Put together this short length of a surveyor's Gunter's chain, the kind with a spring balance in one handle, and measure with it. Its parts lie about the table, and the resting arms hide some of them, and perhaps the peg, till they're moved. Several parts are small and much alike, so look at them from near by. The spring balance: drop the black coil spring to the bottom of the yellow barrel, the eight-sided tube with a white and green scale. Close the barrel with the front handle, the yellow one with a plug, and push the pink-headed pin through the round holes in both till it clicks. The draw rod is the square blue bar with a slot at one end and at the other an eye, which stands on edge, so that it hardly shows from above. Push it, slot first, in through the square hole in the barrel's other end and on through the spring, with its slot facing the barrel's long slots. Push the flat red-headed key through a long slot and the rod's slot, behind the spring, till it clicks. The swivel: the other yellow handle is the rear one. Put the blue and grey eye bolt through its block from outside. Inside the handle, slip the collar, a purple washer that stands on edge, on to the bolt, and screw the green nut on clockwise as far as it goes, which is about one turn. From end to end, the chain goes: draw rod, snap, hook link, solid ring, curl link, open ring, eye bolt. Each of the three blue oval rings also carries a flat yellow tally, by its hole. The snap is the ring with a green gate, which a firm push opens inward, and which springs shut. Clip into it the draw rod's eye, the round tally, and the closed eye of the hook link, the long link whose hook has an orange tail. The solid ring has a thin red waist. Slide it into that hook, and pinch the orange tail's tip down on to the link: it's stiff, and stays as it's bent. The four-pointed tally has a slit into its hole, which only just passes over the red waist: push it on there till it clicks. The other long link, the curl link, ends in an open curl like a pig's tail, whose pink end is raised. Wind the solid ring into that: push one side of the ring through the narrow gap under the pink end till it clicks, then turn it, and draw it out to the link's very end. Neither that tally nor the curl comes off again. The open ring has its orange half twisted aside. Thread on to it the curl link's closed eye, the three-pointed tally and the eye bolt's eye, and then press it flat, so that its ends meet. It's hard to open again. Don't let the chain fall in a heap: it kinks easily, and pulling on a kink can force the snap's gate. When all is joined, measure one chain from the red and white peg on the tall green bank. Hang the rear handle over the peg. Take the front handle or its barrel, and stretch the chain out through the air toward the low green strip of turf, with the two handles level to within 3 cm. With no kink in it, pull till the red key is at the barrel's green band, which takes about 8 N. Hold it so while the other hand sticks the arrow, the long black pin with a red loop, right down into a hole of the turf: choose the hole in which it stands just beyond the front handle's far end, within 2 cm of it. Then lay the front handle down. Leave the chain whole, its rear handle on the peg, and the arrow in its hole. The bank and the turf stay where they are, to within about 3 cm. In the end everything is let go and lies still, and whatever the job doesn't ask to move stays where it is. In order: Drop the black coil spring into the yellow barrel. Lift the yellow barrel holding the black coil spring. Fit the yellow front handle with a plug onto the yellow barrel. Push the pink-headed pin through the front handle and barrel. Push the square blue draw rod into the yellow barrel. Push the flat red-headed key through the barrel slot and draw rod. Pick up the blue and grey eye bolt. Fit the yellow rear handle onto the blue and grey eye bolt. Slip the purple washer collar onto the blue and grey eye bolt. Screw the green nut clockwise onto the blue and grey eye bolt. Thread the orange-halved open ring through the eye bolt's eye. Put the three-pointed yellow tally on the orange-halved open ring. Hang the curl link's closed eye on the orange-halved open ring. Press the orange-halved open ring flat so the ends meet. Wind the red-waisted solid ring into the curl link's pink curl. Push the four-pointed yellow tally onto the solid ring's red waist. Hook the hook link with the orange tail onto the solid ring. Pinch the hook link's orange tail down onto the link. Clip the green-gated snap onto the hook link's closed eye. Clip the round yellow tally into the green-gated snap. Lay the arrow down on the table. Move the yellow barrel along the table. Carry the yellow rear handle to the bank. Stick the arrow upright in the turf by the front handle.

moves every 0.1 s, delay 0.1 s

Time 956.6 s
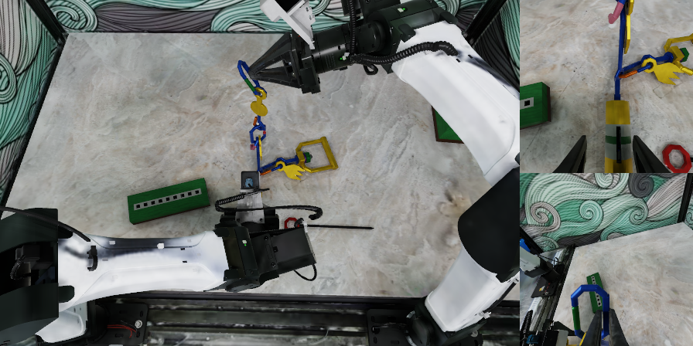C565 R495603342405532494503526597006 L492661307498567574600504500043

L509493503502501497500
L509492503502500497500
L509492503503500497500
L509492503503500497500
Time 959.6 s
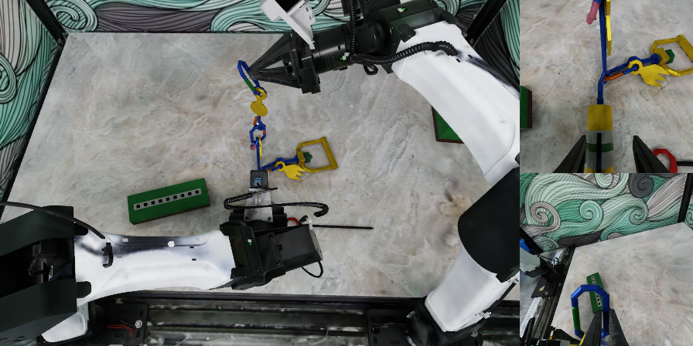C565 R495603342405532494503526597006 L497663309502566575600501497043

L494511506501499500500
L494511506
L493513506
L493515507
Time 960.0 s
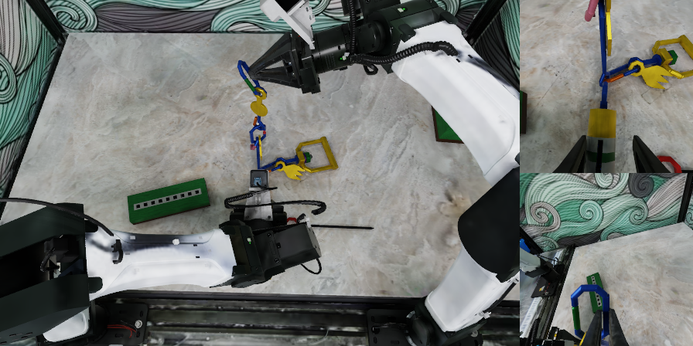C565 R495603342405532494503526597006 L497665310502564576600500497043

L493513506
L493510504
L493508502
L493507501
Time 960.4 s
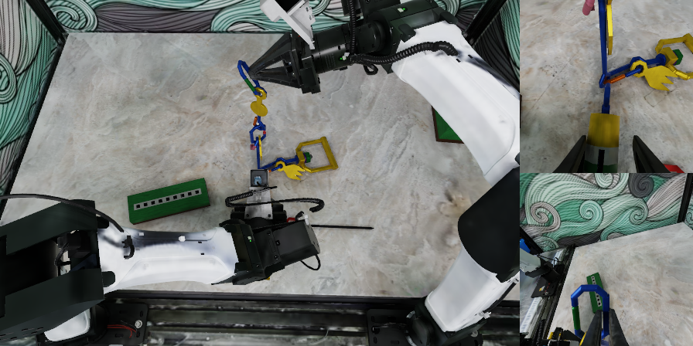C565 R495603342405532494503526597006 L497666312502564577600500498043

L492507501
L492507501
L492507501
L492507501
L492507501
L491507501
L492507501
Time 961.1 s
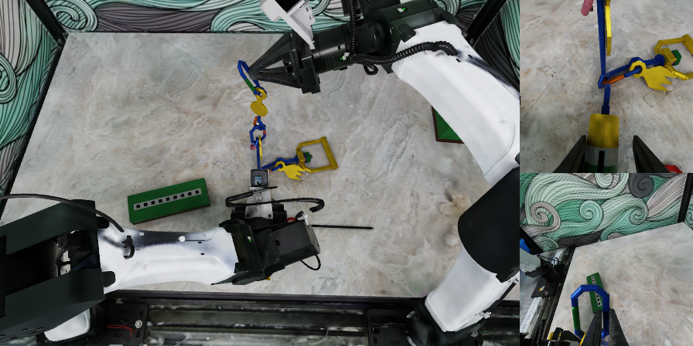C565 R495603342405532494503526597006 L497666312502564577600499498043

L493506500
L495505500
L495505500
L495505500
L495505500
L495505500
L495505500
L495505500
L495505500
L495504499
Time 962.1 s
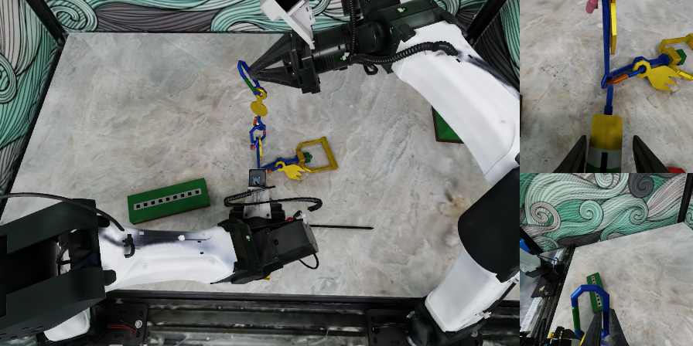C565 R495603342405532494503526597006 L496667312501564577600500498043

L497503499
L499502499
hold
hold
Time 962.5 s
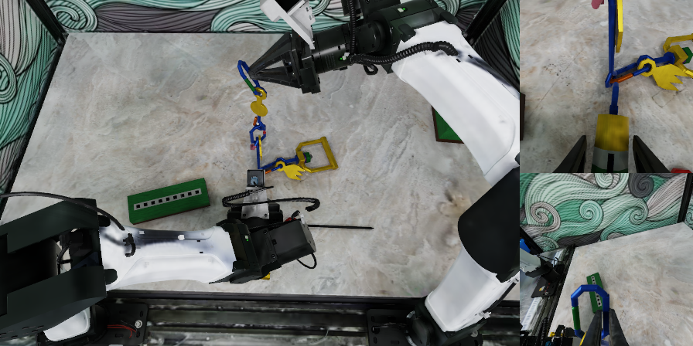C565 R495603342405532494503526597006 L495668312501564577600501499043

L501501500498503499500
L502501501496505500500
L503500501494508499500
L506496501493509498500
L507494500495507497500
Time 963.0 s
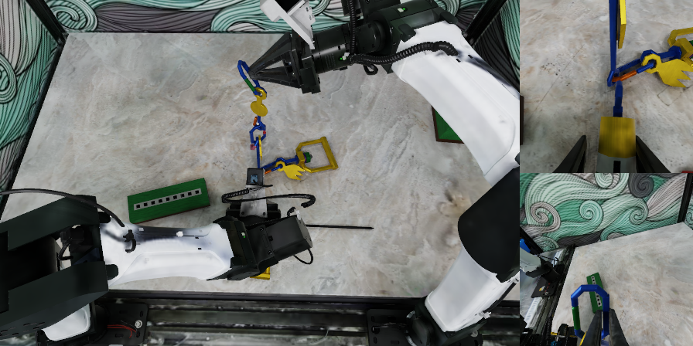C565 R495603342405532494503526597006 L494670313502568573600504493043

L508490499497505496500
L508490498499504496500
L507490498499503496500
L506489499500502495500
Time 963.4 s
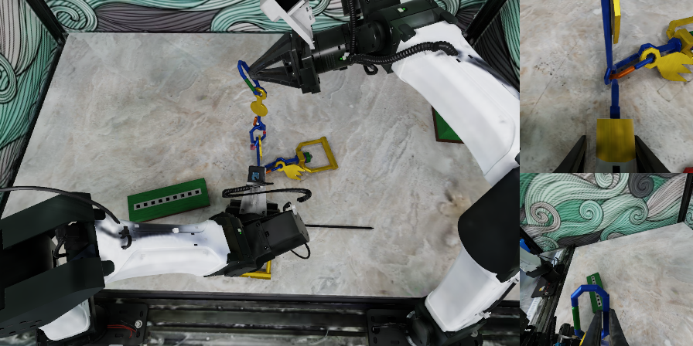C565 R495603342405532494503526597006 L494670313504570572599505491043

L506489499500501495500
L506489499500501495500
L506489499500501495500
L506489499500501495500
L506489499500501495500
L506489499500501495500
L506489499500501495500
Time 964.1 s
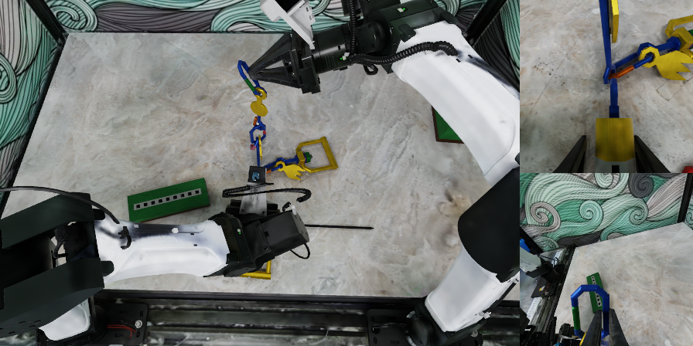C565 R495603342405532494503526597006 L494670313504570572599504490043

L505490499500501496500
L504495499
L502499499
hold
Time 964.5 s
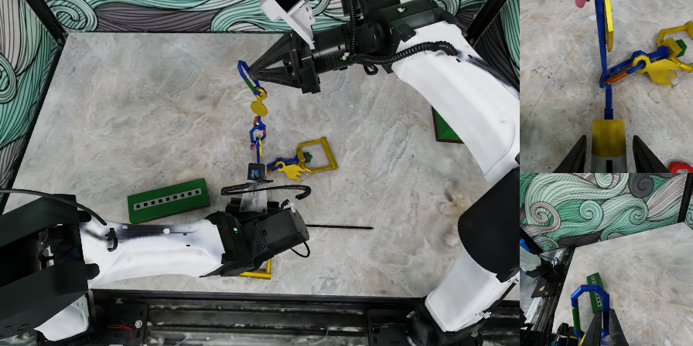C565 R495603342405532494503526597006 L496668313507569572599500490043

hold
L501500499500500500460
L501500500500500500460
L501500500500500500472
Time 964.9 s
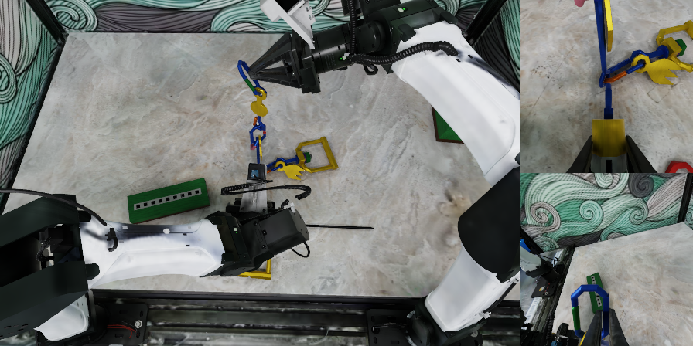C565 R495603342405532494503526597006 L496668313507569572599500490028

L501500500500500500472
L501500499500500500472
L500489496
L500477492
L498463491501501501490
L500449492503502500490
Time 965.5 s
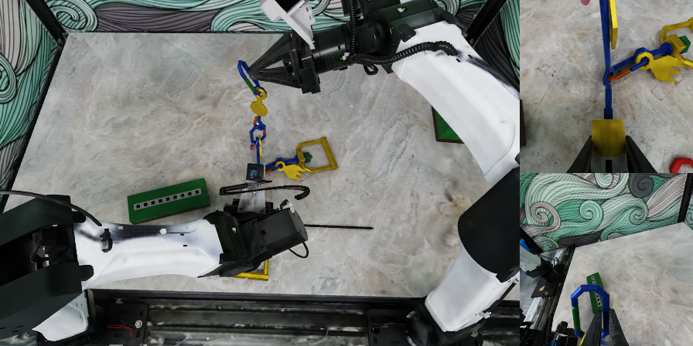C565 R495603342405532494503526597006 L493666311505571570599503489028

L503445498507506502490
L502447503510509507490
L499453507513511512490
L497454510516513516490
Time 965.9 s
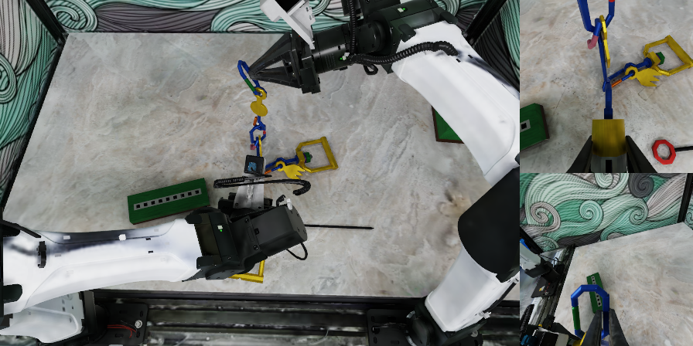C565 R495603342405532494503526597006 L494653310509568572598506481028

L497450511518513517490
L498445512519513516490
L497444512520511517490
L498442512520511517490
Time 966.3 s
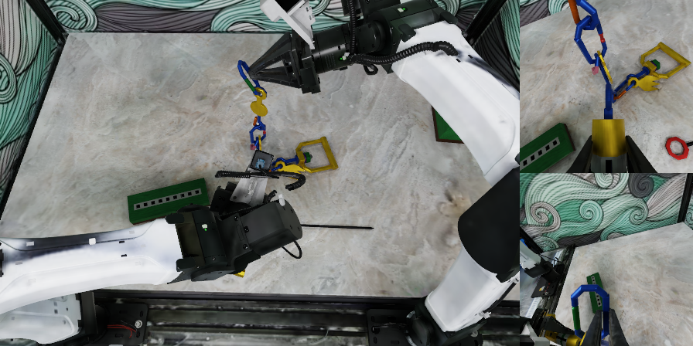C565 R495603342405532494503526597006 L492643312511561578592525468028

L497441512521510518490
L496440511520509518490
L496439511520508518490
L496438510520507518490
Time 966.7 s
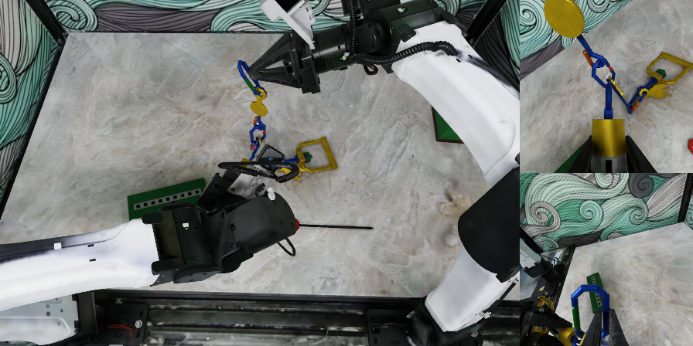C565 R495603342405532494503526597006 L490630315511550586579548462028

L494438509520505518490
L493438509520504518490
L493440508519503517490
L493442507518502516490
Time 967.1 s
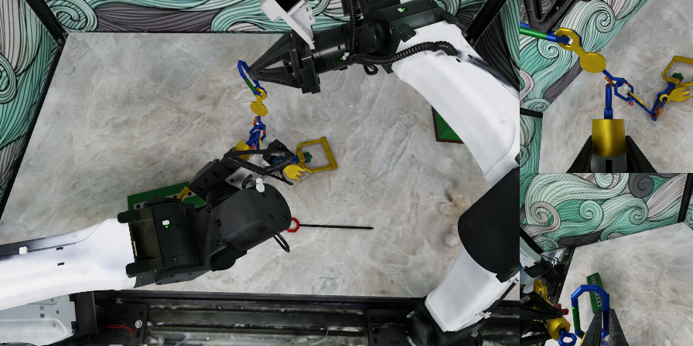C565 R495603342405532494503526597006 L488620316509542590566566463028

L493446506516501513490
L494448505515500511490
L493451506514498509490
L493453507513497507490
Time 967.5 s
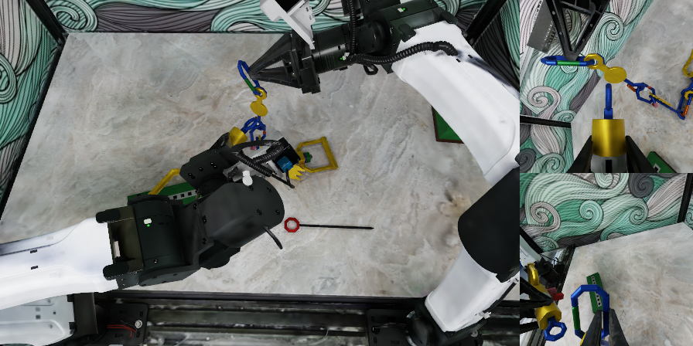C565 R495603342405532494503526597006 L486611318507534594550580467028

L494460511511497503490
L496465513510497500490
L497469513509497498490
L498472512508497496490
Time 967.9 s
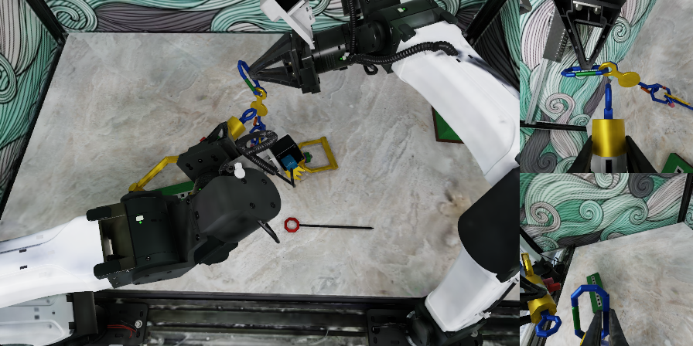C565 R495603342405532494503526597006 L486607320506530595544585470028

L499475511507497495490
L500478512506497494490
L500480513505497493490
L502482512505497493490
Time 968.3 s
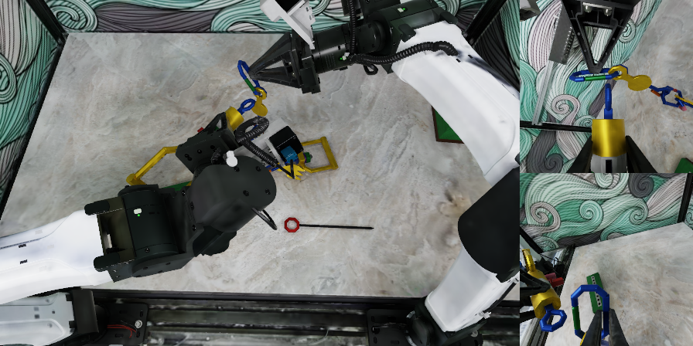C565 R495603342405532494503526597006 L485605322505528596543586473028

L504483508504498493490
L506484505504499493490
L506485505504499494490
L506485505504499494490
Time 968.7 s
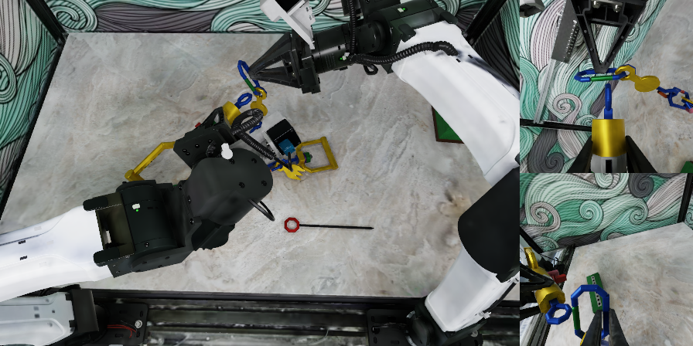C565 R495603342405532494503526597006 L485605323504527596543586474028

L505485505503499493490
L505486504503499493490
L505486504503499494490
L505486504503499494490
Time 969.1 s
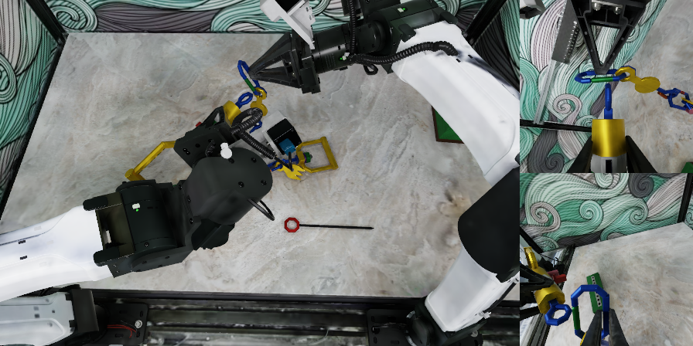C565 R495603342405532494503526597006 L485605323505527596544586473028

L505486504503499494490
L505486504503499494490
L505486504503499494490
L504486504503499494490
L504486504503499494490
L503489503503499495490
L503492503502499496490
L502494502502499497490
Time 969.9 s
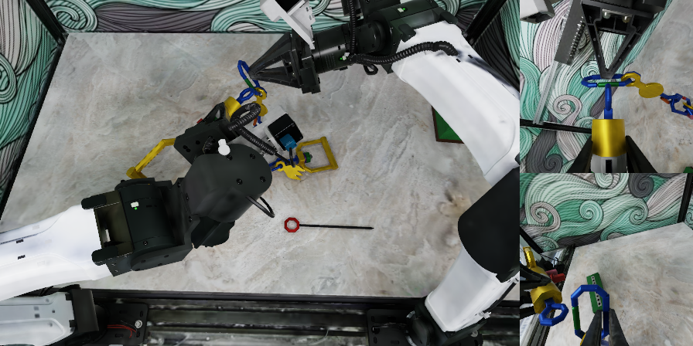C565 R495603342405532494503526597006 L486603324506526596546585475028

L502494502502499497490
L502494502502499498490
L502494502502499498490
L501495502
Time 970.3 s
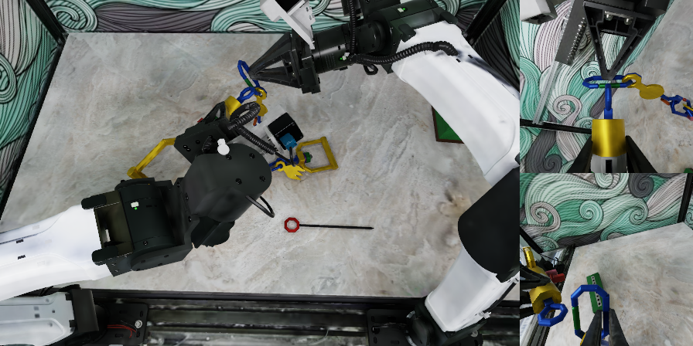C565 R495603342405532494503526597006 L486603324506526596547585475028

L501495502
L501495502
L501495502
L501496502
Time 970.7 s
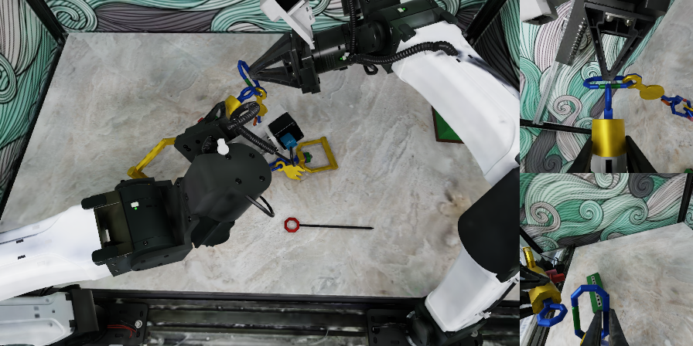C565 R495603342405532494503526597006 L486602324506525597547585475028

L501496502
L501496502
L500497502
L500496502
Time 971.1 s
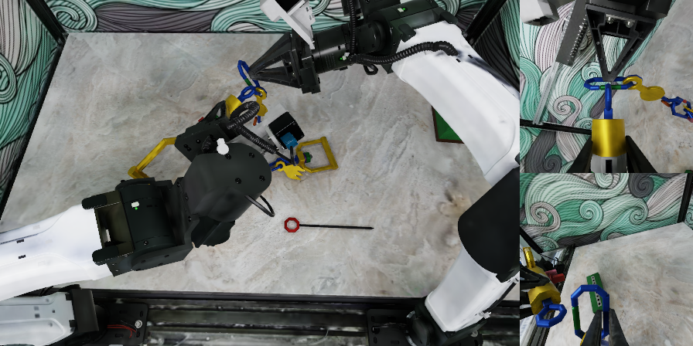C565 R495603342405532494503526597006 L486602324506525597547585475028

L500496501
L500496501
L500496501
L500496501
L500496501
L500496501
L500498503498497499490
L499499505496496500490
L498502506496496500490
L495506505497497501490
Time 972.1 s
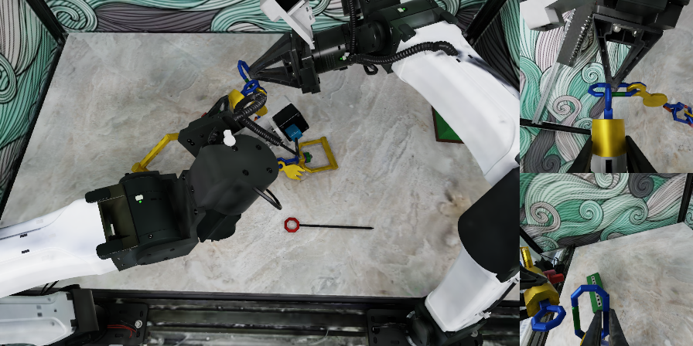C565 R495603342405532494503526597006 L487600326504526596550583476028

L495510504497499502490
L496509504498499503490
L498509505498500502490
L498509507498500502490
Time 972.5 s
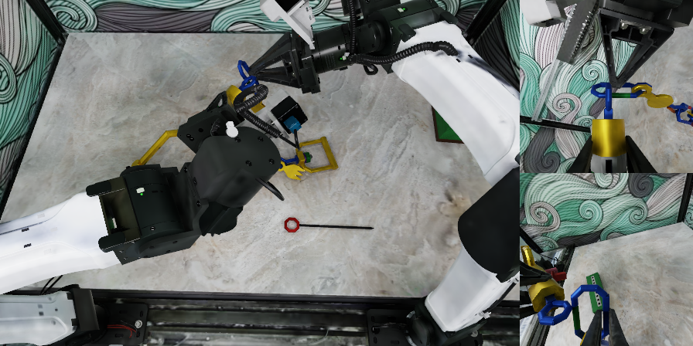C565 R495603342406532494503526597006 L487600327503526596550583476028

L497509508498500502490
R499499498 L497509509498500503490
R499499497 L496509509498499503490
R500499497 L495509509498499503490
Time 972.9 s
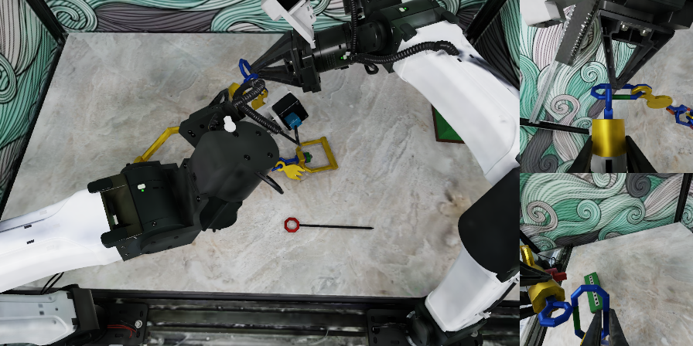C565 R496603344406533496505525597006 L488600328505527596551582475028

R499499496 L494509508498499503490
R499499495 L493508506498498504490
R498498494498498501496 L493508505499498504490
R498498494498498501496 L492509505499498504490
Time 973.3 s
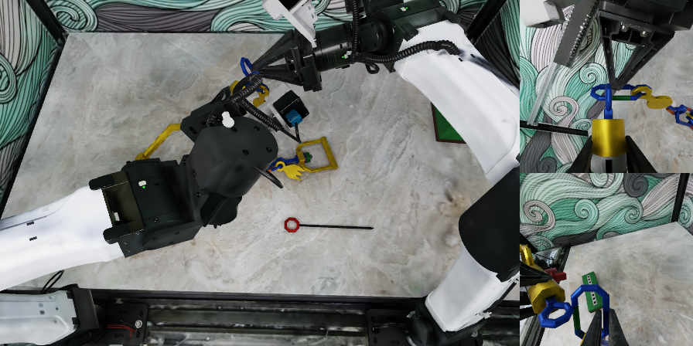C565 R496603344406534497505524597006 L488601329506527596550582474028

R498498494498498501496 L493509505499498504490
R498498494498498501496 L492509504499497503490
R498498494498498501496 L492509504499497503490
R498498494498498501496 L492509504498497503490
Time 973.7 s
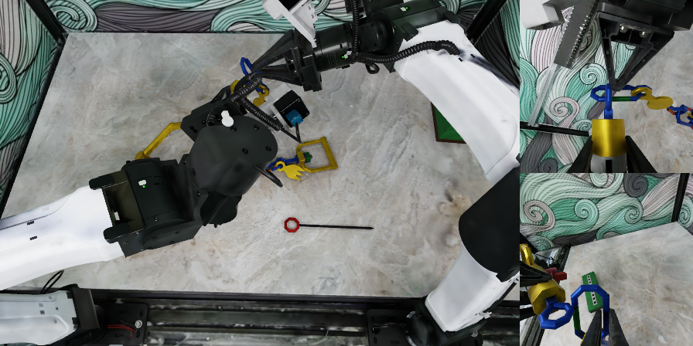C565 R496603344406534497506525597006 L488600329506527596550582474028

R499498494498498501496 L492509504498497503490
R499499494498498501496 L492509504499497503490
R498498495498498501496 L492509504499497503490
R499498495498498501496 L492509504499497503490
R499498495498498501496 L492509504499497503490
R498498495498498501496 L493509501499497503490
R498498495498498501496 L494509497499498503490
R499498495498498501496 L494508497498498503490
R498498495498498501496 L494508495498498503490
R498498495498498501496 L494508492499498503490
R498498495 L494508491499498503490
R498497496 L494507489499498504490
R498497497 L494507488499498504490
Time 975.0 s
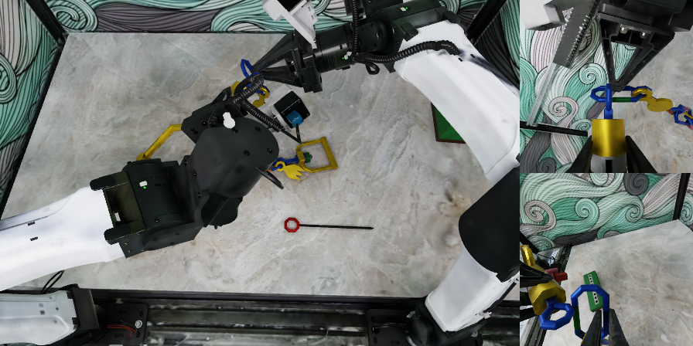C565 R496604343406534496505526596006 L488601329506527596551582474028

R498497498 L494507488499498504490
R499496499 L494506489499499504490
R499496500 L495506490498499504490
R499496500 L495506491498500504490
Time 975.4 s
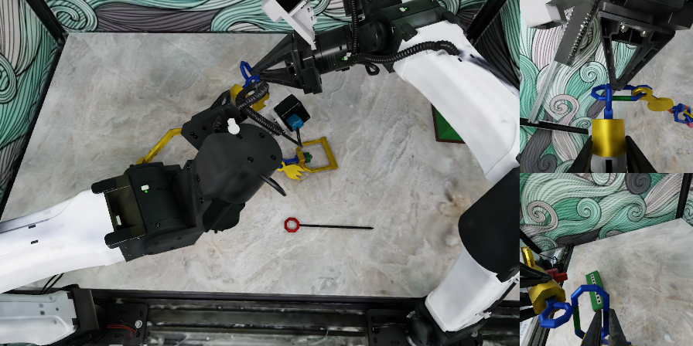C565 R496604343406534495505528596006 L488601327504527596551582475028

R499496500 L495506491498500504490
R499496501 L495505492498500504490
R499496501502499502496 L495505492498500504490
R499496501502499502496 L495505492498500505490
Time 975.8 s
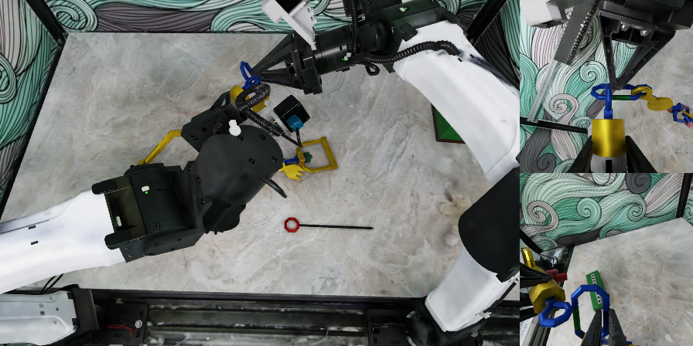C565 R496604343406534495505528596006 L488601327504527596552582475028

R499496501502499502496 L495505492499500505490
R499496501502499502496 L495505492498500505490
R499496501502499502496 L496505492498500505490
R499496501502499502496 L496505492498500505490
R499496501 L496505493498500505490
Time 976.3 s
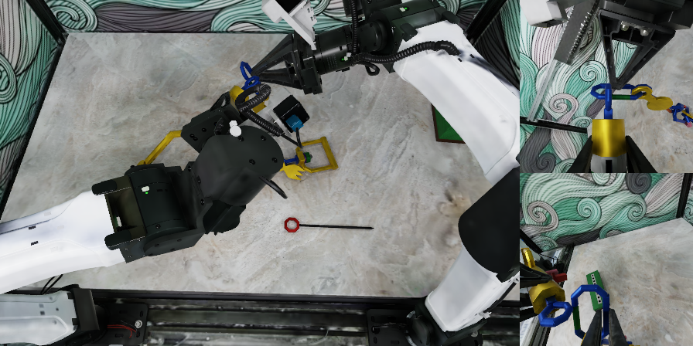C565 R496604342406534495505528596006 L488601327504527596552581475028

R499496501 L496505493499501505490
R499497501 L496505493498501505490
R499498500 L496505493498501505490
R499498500 L496506493498501505490
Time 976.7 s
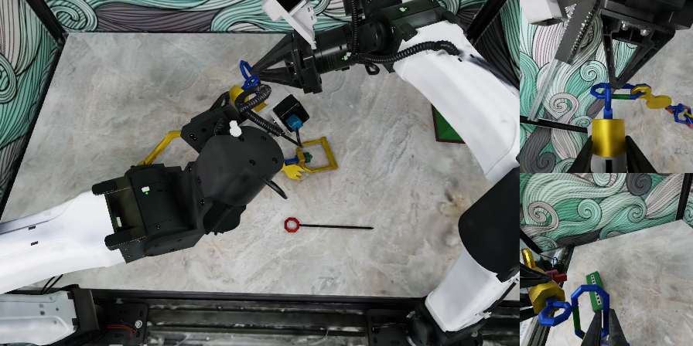C565 R496603343406533495504527596006 L488601327504527596553581476028

R499498500 L496506493498501506490
L496506493498501506490
L496506493498501506490
L496506493498501505490
L497506493498500505490
L499507493498500505490
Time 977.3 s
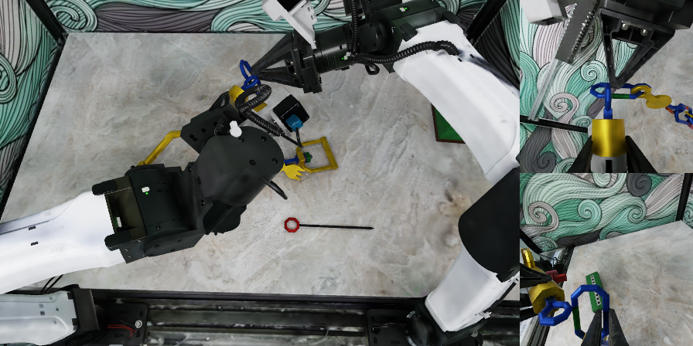C565 R496603343406533495504527596006 L488601327503526596553582476028

L499507493498500505490
L499506494498500505490
L499505496498500504490
L500503497
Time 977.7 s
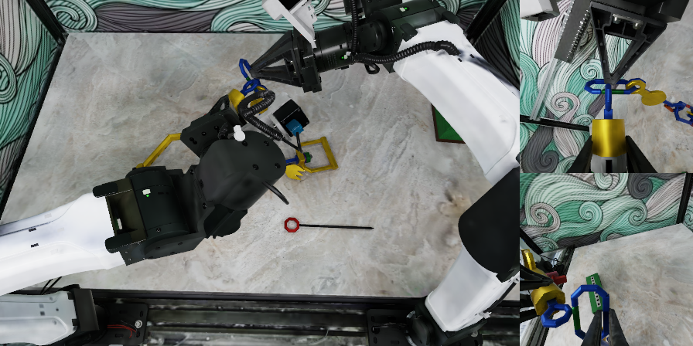C565 R496602343405531494503526597006 L487602326502528596549583475028

R501502500 L501501497
R501502500 L502501497
R501502500 L502500497
R501502500 L502500498
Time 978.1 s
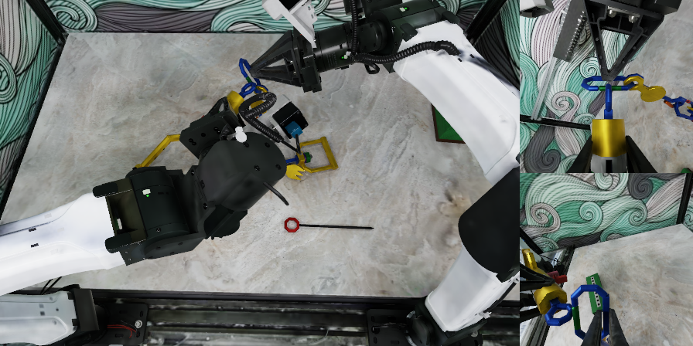C565 R496602343405531494503526597006 L487603326502528596549584475028

R501502500 L502500498
R501502500 L502500498
R501502500 L502500498
R501502500 L502500498
L502499498
L502499498
L503499498
L503499498
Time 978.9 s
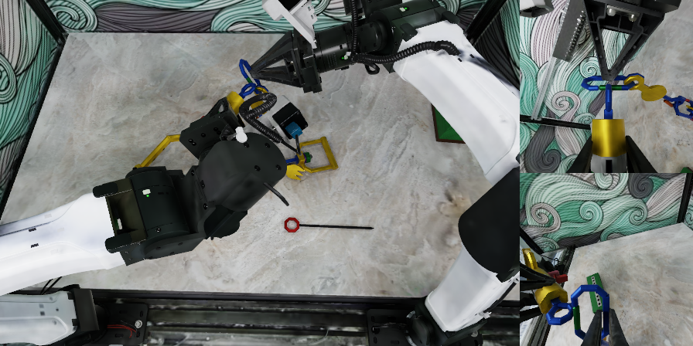C565 R496603342405532494503526596006 L487603326501528596548584474028

L503499498
L502499498
L502499498
L501499501
L500499503501499499490
L500499504
L500499505
L500499507
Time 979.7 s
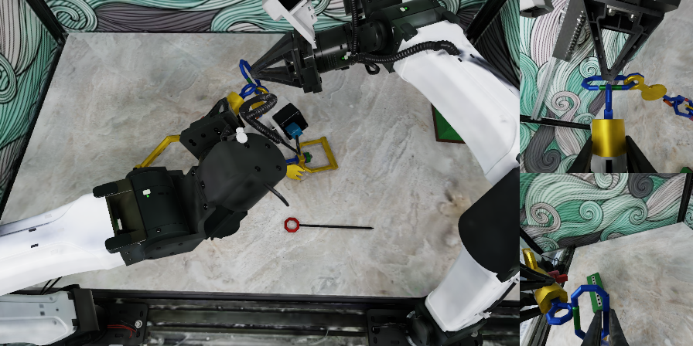C565 R496603342405532494503526596006 L487603326501528596548584475028

L500500508
L500500508
L501500507
L502501507
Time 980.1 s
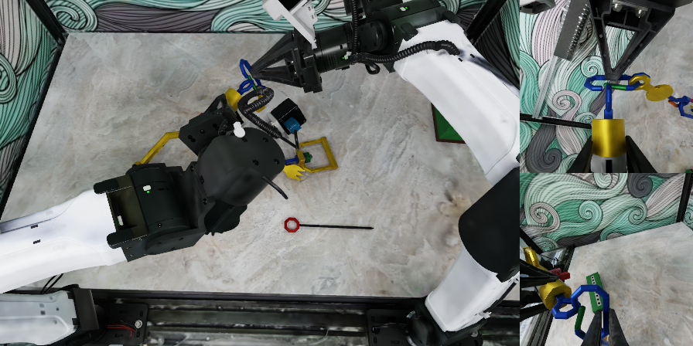C565 R496603343405532494503526596006 L485602328500528596549584476028

L503502506
L504503506
L504502506
L505502505
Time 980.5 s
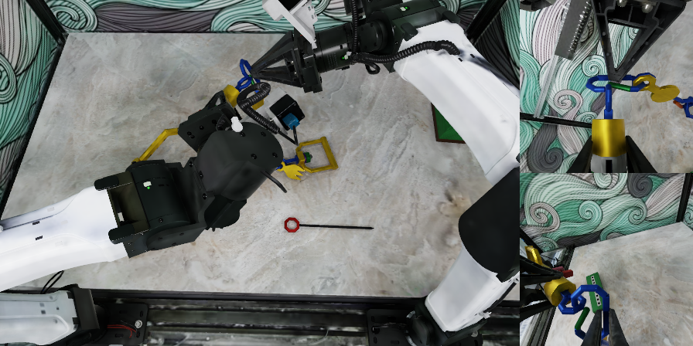C565 R496603343405532494503526596006 L485603329499528596548585476028

L505502504
L505501503
L506501502
L506501502500502498490
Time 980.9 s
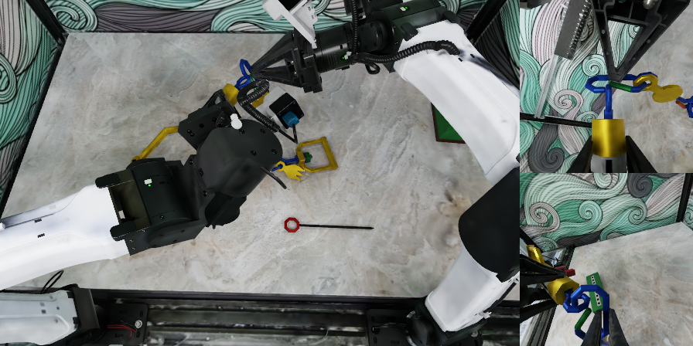C565 R496603343405532494503526596006 L485603329498528596547585476028

L506501502500502497490
L506501502500502497490
L506501502500502497490
L506501501500502497490
L506501501500502497490
L506501501500502497490
L506500501500502497490
L506501501500502497490
L506500501500502498490
L506499501500502498490
L507498501500502497490
L507497501500502497490
L507497501500502497490
L507496501500502497490
L506495501500502497490
L506495501500502497490
L506495501500502497490
L506495501500502497490
L506495501500502497490
L506495501500503497490
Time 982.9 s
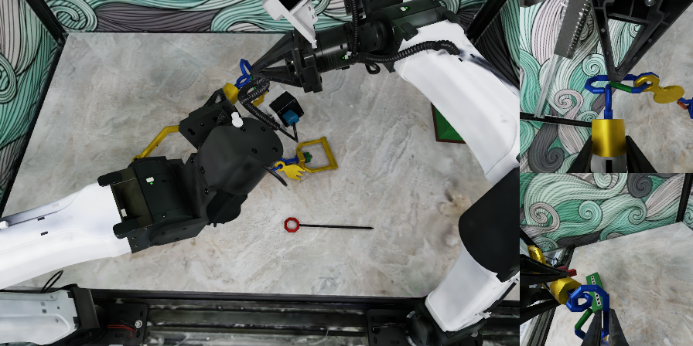C565 R496603343405532495503526596006 L485603330498528596547585477028

L506495500500503498490
L506495499500502498490
L506496499500502498490
L505496499500502498490
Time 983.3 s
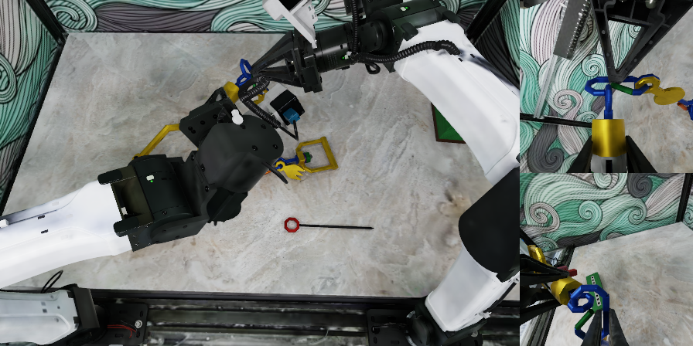C565 R496603343405532495503526596006 L485603331498528596547585476028

L505496499501502497490
L504496498501502498490
L504496498501502498490
L504497498501502497490
L504496498501502497490
L504496498501502497490
L504496498501502497490
L504496498501502497490
L504496498501502497490
L504497499501502498490
L503497499
